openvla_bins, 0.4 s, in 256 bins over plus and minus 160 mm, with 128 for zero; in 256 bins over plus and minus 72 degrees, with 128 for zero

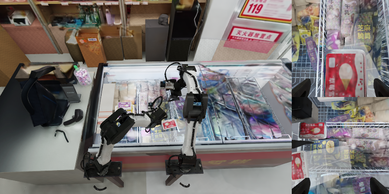R 148 -13 1054, -50 51 70, -5 -82 57, 88. L 29 149 1098, -2 0 100, 100 -2 2, 93. Camera 991, 0 -57 -82

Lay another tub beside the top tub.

128 128 128 128 128 128 237 128 128 129 128 128 128 255
